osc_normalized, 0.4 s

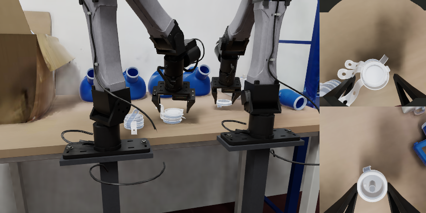R 325 -241 38, 40 -13 -91, -29 -96 1, 61. L 217 -13 48, 40 -10 -91, -26 -97 -1, 89. Camera -577 173 276, 95 -17 -26, -17 -98 0

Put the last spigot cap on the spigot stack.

[0.005, 0.152, 0.116, 0.187, 0.103, -0.103, -0.08, 0.057, -0.007, 0.232, -0.077, 0.008, 0.004, -0.96]
